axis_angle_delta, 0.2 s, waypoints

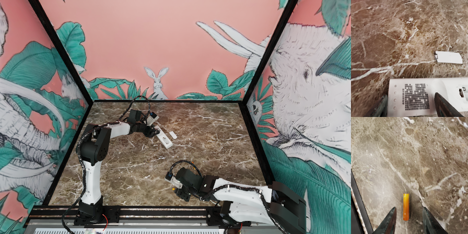R 115 -68 42, 22 48 -85, 92 -40 1, 38. L 476 73 27, 36 -67 -65, -80 -58 16, 65. Camera -119 -57 880, 63 0 -77, 1 -100 0

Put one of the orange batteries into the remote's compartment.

right position: 0.7 2.3 0.7; rotation: 1.00 -0.05 0.03 0.4; gripper: 2.8
left position: 0.0 0.0 0.0; rotation: 0.28 -0.85 -0.45 0.1; gripper: 6.3
